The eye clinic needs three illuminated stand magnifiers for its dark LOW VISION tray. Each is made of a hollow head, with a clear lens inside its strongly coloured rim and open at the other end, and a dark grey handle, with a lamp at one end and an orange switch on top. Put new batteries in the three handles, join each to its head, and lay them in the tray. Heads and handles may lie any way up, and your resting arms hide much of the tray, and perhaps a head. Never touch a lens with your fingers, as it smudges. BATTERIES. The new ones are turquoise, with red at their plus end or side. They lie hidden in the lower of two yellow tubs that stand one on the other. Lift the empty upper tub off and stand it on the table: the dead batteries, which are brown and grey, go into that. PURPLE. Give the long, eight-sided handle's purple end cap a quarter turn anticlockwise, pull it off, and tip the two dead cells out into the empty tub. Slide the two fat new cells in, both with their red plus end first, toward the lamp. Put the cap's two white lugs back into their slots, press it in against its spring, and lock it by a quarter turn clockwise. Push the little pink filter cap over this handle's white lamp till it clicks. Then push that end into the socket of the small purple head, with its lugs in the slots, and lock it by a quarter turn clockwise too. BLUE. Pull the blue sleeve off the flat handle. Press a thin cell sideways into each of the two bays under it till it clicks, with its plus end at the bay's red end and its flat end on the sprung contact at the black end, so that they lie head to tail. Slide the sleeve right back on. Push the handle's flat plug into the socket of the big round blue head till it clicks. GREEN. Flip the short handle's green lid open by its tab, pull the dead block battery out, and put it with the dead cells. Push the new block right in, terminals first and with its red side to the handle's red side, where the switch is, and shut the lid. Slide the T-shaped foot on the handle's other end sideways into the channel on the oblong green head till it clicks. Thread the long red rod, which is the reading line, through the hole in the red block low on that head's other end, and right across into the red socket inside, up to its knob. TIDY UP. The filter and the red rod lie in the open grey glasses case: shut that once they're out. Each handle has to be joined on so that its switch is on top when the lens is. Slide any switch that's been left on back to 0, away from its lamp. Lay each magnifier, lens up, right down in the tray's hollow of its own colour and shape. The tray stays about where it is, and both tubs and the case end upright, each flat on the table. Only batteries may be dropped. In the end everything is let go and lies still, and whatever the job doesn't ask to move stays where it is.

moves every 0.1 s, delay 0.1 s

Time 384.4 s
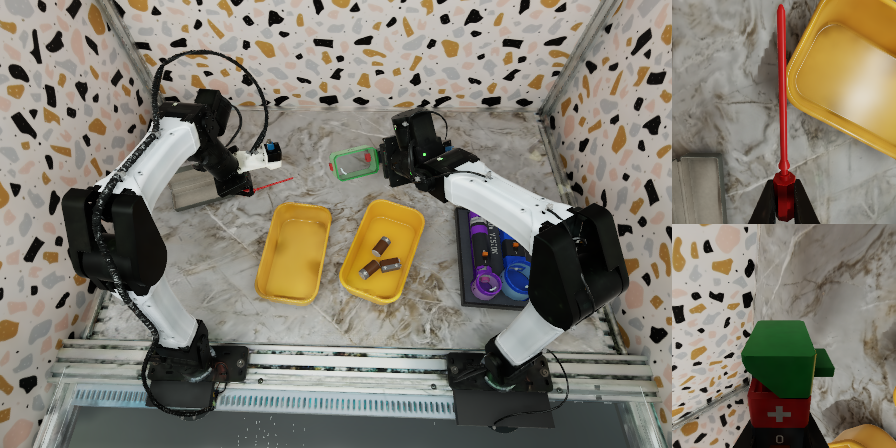C560 R525666392474564573516577438027 L454674372527596510534500406013

R499498501 L536465506506500499490
L522476509506499500490
L513485512505499500490
L504490511505499501490
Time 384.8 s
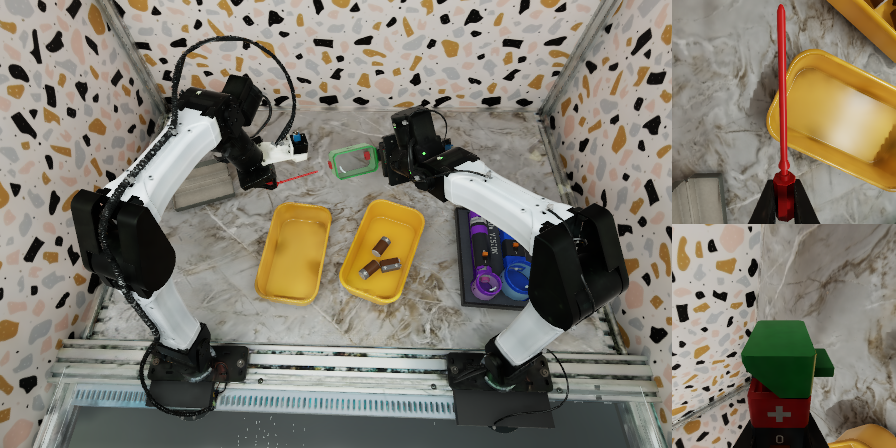C560 R525665392474563573516578439027 L466666371529595511531501405013

L500489511505499500490
L499487510506499500490
L499486510506499500490
L499486510506500500490
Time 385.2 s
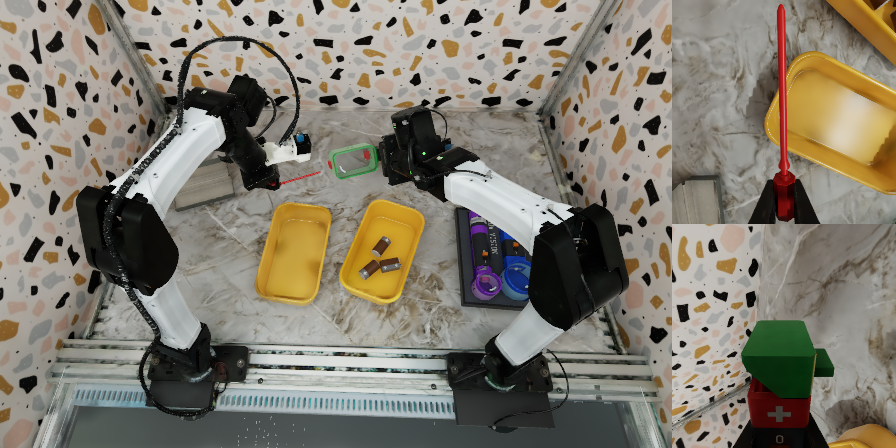C560 R525665392474563573516578439027 L467667371528596510532500405013

L499486510507500500490
L499489508506500500490
L499494505504500500490
L499494504503500500490
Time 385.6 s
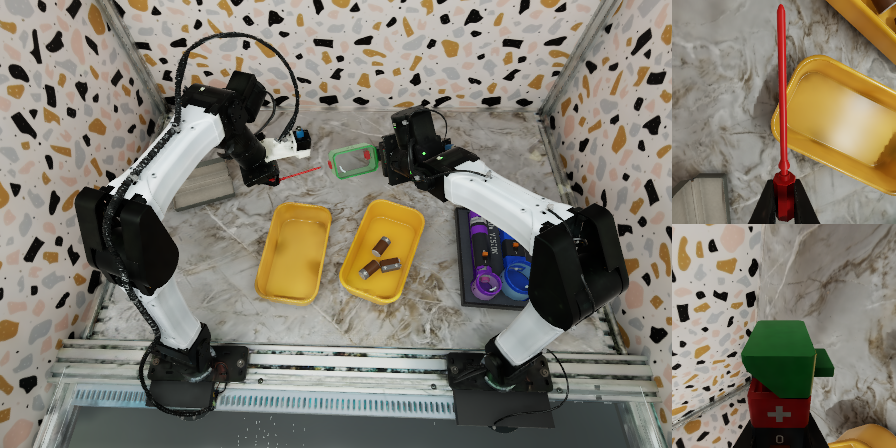C560 R525665392474563573516578439027 L467665373528595512532503405013

L500494504503500499490
L500495503
L499497501
L499498500
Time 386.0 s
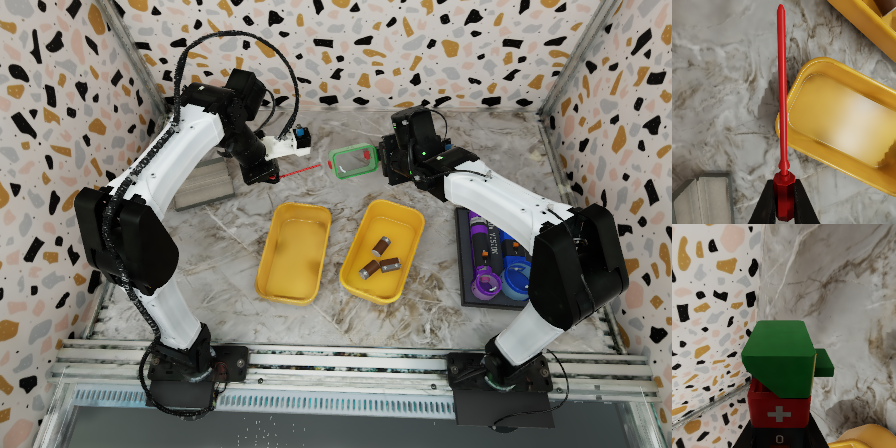C560 R525665392474563573516578439027 L467665374528595514532505405013

L500498499
L500498498
L500498498
L500499498
hold
